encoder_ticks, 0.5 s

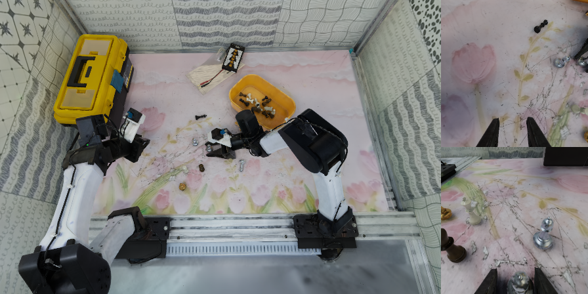R joints 37 127 55 34 -53 -30, 275 74 12, -11 92 -37, 99 10 -4, 36. L joints 10 60 39 -38 23 34, 267 285 130, 54 -32 -77, -50 -86 1, 27. Camera -36 24 838, 36 1 -93, -1 -100 -2
2468,3489,2669,2439,1443,1703,36,2166,2730,2496,1620,2311,2437,27

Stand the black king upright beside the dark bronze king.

2466,3393,2675,2356,1444,1704,36,2166,2730,2496,1620,2311,2437,27
